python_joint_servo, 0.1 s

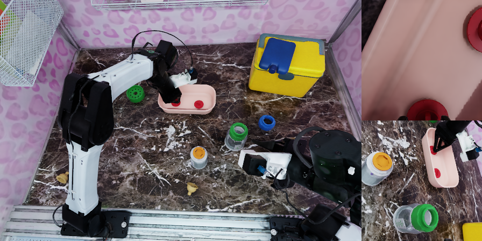R joints 45 33 40 -41 -1 -46, 166 -138 225, 57 58 -58, 79 -21 58, 27. L joints -23 132 105 -50 11 40, 439 83 29, 10 -25 -96, -90 -44 1, 27. Camera -4 -8 699, 46 9 -88, 4 -100 -8
right.servo_j([0.777, 0.581, 0.700, -0.720, -0.011, -0.797])
right.gripper.move(0.027)
left.servo_j([-0.400, 2.305, 1.827, -0.880, 0.185, 0.701])
left.gripper.move(0.027)

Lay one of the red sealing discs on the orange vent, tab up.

left.servo_j([-0.403, 2.301, 1.806, -0.875, 0.158, 0.685])
